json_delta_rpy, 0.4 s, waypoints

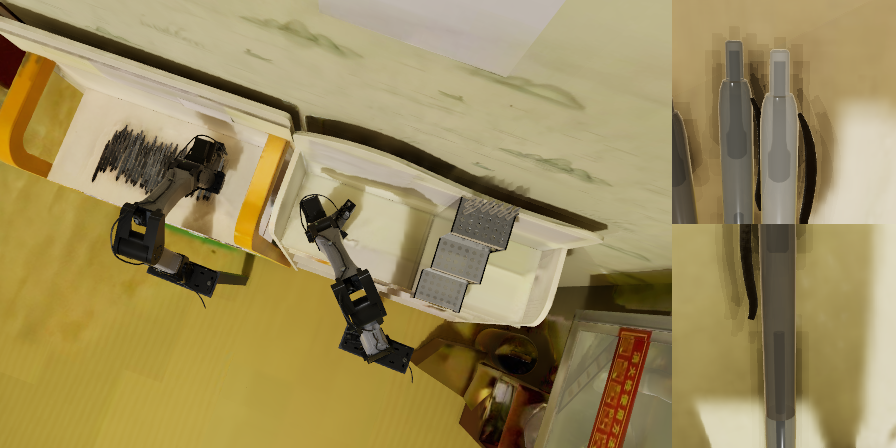R 274 -60 2, 15 -6 -99, -32 -95 1, 52. L 291 330 14, 13 -1 -99, 2 -100 1, 10. Camera 112 -140 1508, 13 5 -99, 36 -93 0

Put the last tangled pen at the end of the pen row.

{"right": {"position": {"x": 0.7, "y": 0.0, "z": -2.1}, "rotation": {"roll": 0.3, "pitch": -0.3, "yaw": -0.5}, "grip": 0.04}, "left": {"position": {"x": -4.3, "y": 1.7, "z": -5.7}, "rotation": {"roll": 0.4, "pitch": 0.5, "yaw": 0.0}, "grip": 0.27}}
